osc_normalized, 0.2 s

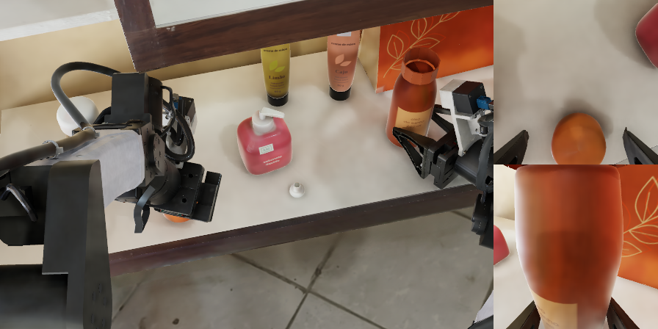R 384 -270 38, 88 46 -11, 46 -89 -2, 57. L 365 75 26, 33 -18 -93, -48 -88 0, 91. Camera -114 33 759, 56 -7 -82, -22 -97 -7

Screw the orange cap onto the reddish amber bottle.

[0.000, 0.000, 0.000, 0.000, 0.000, 0.000, 0.63, -0.004, 0.001, -0.004, 0.000, 0.000, 0.000, -1.00]
